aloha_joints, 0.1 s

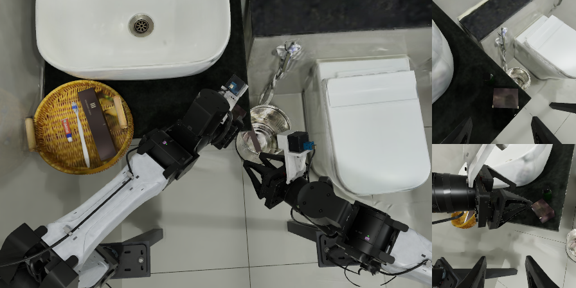R joints 58 56 31 -4 12 42, 204 -50 172, 63 62 -48, 37 -77 -52, 45. L joints -44 95 63 -16 -2 1, 328 5 128, 52 -44 -73, -68 -73 -4, 67. Camera 127 37 837, 18 -1 -98, -5 -100 0
[-0.767, 1.653, 1.108, -0.276, -0.038, 0.012, 0.71, 1.015, 0.980, 0.541, -0.071, 0.210, 0.740, 0.48]

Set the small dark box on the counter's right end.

[-0.767, 1.578, 1.173, -0.421, -0.025, 0.012, 0.71, 1.015, 0.980, 0.541, -0.071, 0.210, 0.740, 0.48]
